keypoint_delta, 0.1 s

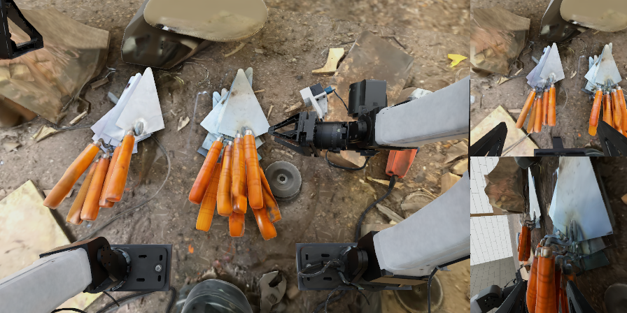R 91 538 212, -89 42 19, 41 91 -5, 45. L -277 244 211, 2 90 44, 100 -2 1, 95. Camera 667, 0 96 29, 100 0 0

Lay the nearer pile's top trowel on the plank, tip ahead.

R499500496500498497493491496 L500500500
